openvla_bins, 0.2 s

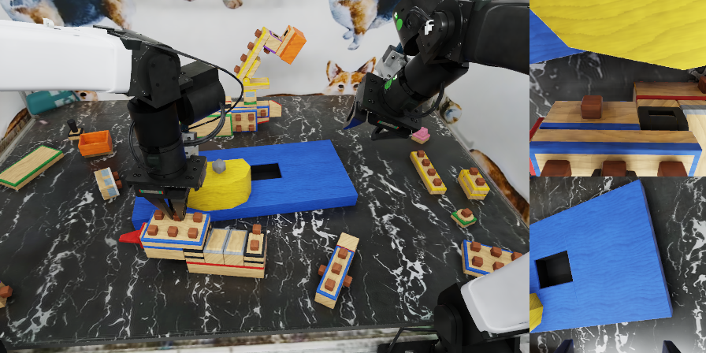R 168 -83 585, -32 33 89, 92 33 21, 51. L -140 55 543, 1 76 64, 100 5 -7, 13. Camera 505, 0 -74 -67

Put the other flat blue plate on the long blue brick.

128 128 128 128 128 128 142 125 132 130 127 125 130 0
